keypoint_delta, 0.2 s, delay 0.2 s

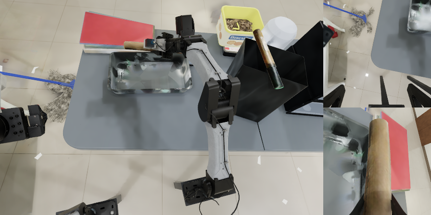R 15 582 560, -70 59 41, -2 -58 81, 32. L -301 406 135, -12 87 48, 98 3 21, 95. Camera 724, 8 91 41, 100 -9 0

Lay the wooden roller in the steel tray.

R490601503495481514494519463
